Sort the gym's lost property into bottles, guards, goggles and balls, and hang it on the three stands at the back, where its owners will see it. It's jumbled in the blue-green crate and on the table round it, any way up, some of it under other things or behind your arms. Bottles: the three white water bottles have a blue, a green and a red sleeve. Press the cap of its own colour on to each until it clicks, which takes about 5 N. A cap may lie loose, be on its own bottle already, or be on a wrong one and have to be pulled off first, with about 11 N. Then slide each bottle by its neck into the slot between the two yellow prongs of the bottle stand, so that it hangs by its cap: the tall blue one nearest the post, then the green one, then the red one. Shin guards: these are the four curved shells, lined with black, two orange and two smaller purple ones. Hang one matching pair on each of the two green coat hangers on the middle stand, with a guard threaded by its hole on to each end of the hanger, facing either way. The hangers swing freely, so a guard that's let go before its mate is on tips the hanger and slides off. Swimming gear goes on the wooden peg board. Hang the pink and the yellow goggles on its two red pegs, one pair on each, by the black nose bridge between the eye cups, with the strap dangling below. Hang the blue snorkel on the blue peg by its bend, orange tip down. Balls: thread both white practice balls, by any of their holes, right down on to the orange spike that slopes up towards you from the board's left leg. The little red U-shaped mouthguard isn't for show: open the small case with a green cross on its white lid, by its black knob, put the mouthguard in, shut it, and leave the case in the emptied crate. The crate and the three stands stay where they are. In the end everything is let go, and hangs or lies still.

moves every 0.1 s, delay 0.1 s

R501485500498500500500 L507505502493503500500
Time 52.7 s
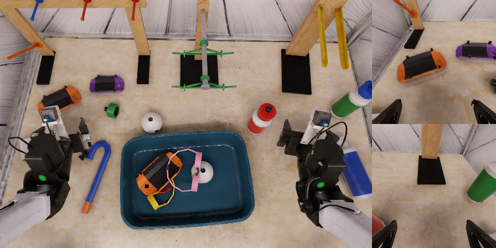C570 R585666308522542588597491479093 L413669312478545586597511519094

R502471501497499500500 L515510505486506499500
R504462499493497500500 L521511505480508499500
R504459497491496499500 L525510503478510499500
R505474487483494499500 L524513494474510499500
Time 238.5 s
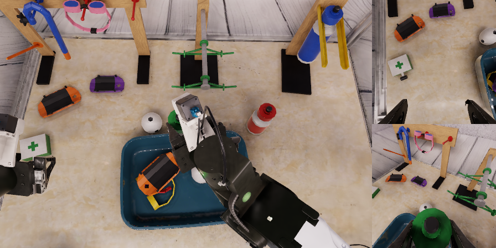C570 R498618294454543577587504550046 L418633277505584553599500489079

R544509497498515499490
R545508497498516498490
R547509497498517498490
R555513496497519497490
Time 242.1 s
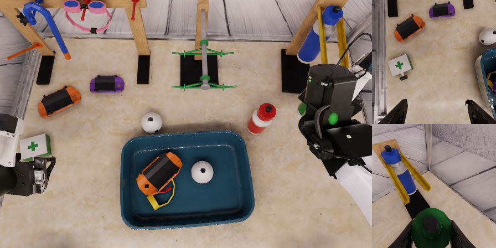C570 R588625317559546566573503432046 L418633277505584553599500489079

R510503501499506497490
R509502499499505498490
R509501497499505498490
R509501496499505498490
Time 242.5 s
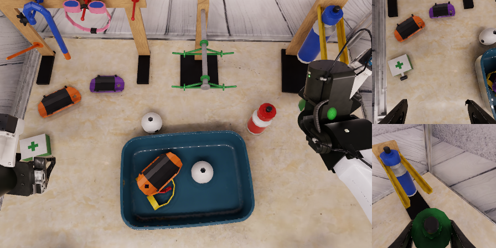C570 R588626319560546565572503431046 L418633277505584553599500489079

R508503496498504497490
R508504495498504497490
R507504495498504497490
R506504496498503498490
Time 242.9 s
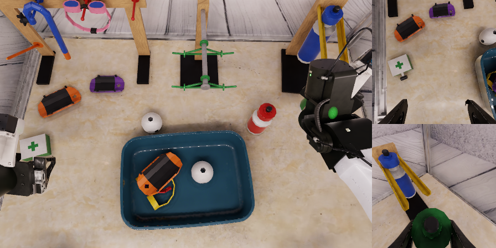C570 R589625319562545565571503430046 L418633277505584553599500489079

R503505497
R501505497
R500504498
R500503498
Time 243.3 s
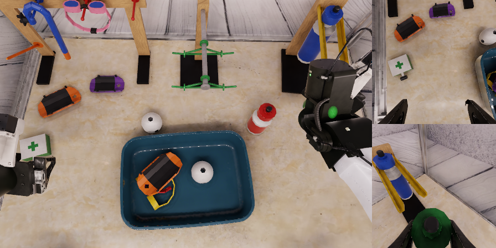C570 R591625319564544563569502428046 L418633277505584553599500489079

R499503499
R499503499
R499502499
R499502499
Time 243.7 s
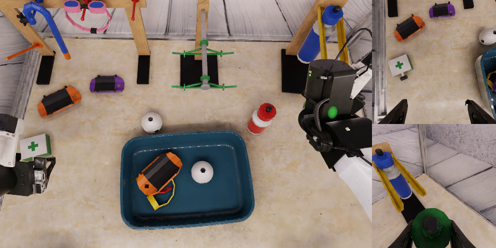C570 R591626318564545562569501428046 L418633277505584553599500489079

R499502500
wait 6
R501500507
R502499513
R503498520
R504492524
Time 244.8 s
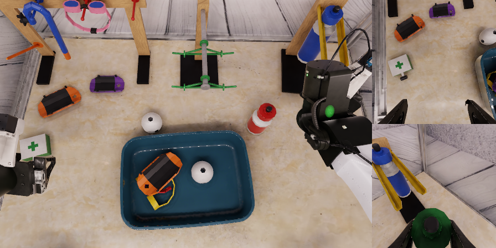C570 R591628319565546561569499428046 L418633277505584553599500489079

R504486525503500501490
R503485525504499501490
R501487518503499500490
R500490511
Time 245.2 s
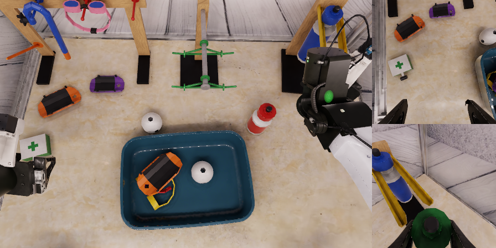C570 R593628326565546560568499427046 L418633277505584553599500489079

R499490507
R499488506503498500490
R499488506503498501490
R499488506503498501490
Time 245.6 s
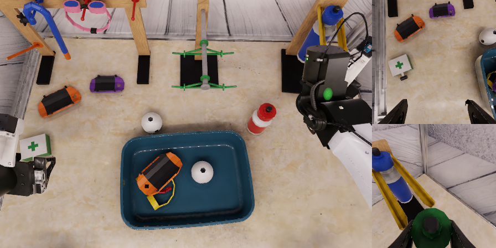C570 R593628326565546560568499427046 L418633277505584553599500489079

R500489509503499501490
R501493511
R501498513
R501503513
